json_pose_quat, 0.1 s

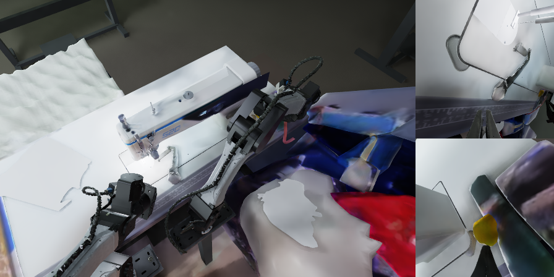R 189 -580 51, 67 -8 -74, -53 -75 -40, 0. L 163 -60 51, 41 -51 -75, 40 -64 65, 7. Camera -210 -33 862, 45 -30 -84, -58 -81 -2
{"right": {"position": [0.189, -0.580, 0.051], "rotation": [0.090, -0.868, 0.344, -0.348], "gripper": 0.000}, "left": {"position": [0.163, -0.060, 0.051], "rotation": [0.325, 0.897, 0.268, 0.131], "gripper": 0.007}}

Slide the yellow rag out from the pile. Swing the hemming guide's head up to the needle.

{"right": {"rotation": [0.090, -0.867, 0.343, -0.349]}, "left": {"position": [0.158, -0.075, 0.055], "rotation": [0.365, 0.880, 0.286, 0.101], "gripper": 0.000}}
